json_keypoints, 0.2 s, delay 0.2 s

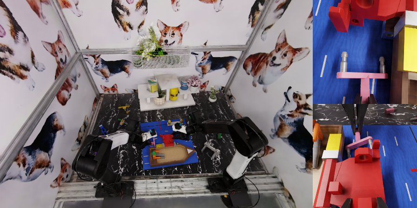R 273 -40 76, -4 86 -51, 100 6 3, 24. L 247 118 42, 11 -63 -76, -97 -22 4, 8. Camera -145 74 863, 66 -1 -75, -3 -100 -2
{"right": {"points": [277.0, -143.1, 136.8, 250.8, -41.0, 75.4, 294.4, -38.3, 76.9]}, "left": {"points": [233.1, 193.7, 133.5, 233.0, 114.5, 42.2, 260.7, 120.8, 41.2]}}

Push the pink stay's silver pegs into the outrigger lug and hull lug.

{"right": {"points": [277.0, -143.2, 136.8, 262.6, -40.4, 75.8, 282.6, -39.2, 76.5]}, "left": {"points": [240.0, 182.2, 131.0, 238.4, 96.6, 46.3, 258.3, 98.5, 46.4]}}
